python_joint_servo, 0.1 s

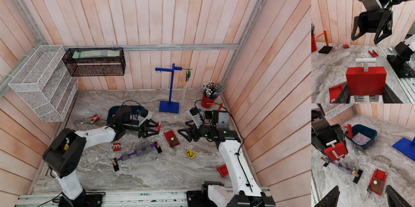R joints -6 62 49 -37 -51 -26, 277 -201 228, 48 73 -49, 72 -65 -25, 71. L joints -34 105 59 30 63 5, 287 -70 203, -13 -98 -13, -98 11 18, 45. Camera -114 -51 893, 64 -2 -77, -3 -100 0
right.servo_j([-0.099, 1.077, 0.855, -0.643, -0.883, -0.449])
right.gripper.move(0.071)
left.servo_j([-0.597, 1.835, 1.027, 0.517, 1.092, 0.085])
left.gripper.move(0.045)

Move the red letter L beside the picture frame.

right.servo_j([-0.048, 1.116, 0.765, -0.333, -1.110, -0.413])
right.gripper.move(0.072)
left.servo_j([-0.545, 1.999, 1.002, 1.154, 1.235, -0.299])
left.gripper.move(0.040)
